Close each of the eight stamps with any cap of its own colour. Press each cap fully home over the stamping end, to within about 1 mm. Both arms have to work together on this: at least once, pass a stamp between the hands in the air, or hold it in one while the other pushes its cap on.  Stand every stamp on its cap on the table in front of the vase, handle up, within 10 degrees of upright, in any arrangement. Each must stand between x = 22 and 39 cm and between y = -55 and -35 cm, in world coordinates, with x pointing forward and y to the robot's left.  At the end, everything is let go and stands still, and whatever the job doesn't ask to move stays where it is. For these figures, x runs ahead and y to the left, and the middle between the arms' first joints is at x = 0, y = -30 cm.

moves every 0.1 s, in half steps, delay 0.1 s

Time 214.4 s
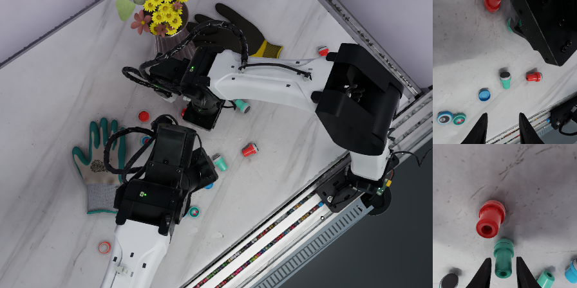C580 R493685301499600498537502593031 L492666268526592530584463540037

R504458498
R516426502507512508500
R531404506515522516500
R557410511522534527500
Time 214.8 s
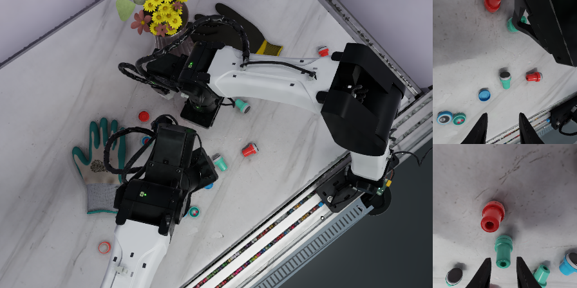C580 R493680301497600500538501592031 L492666268526592530584463540037

R574428516528540536500
R581460526527546541500
R573480536528548546500
R560484543529548555500 L511508508493494510510
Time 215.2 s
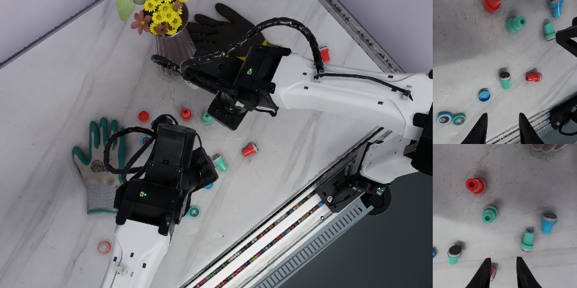C580 R506669301483598512554498584031 L492665268526592530584463540037

R555482544530548560500 L522520517484488518510
R552480547529548567500 L540556533471478535506
R551480549528546572500 L548604536457468547500
R531480541523538565500 L524626515455468546500
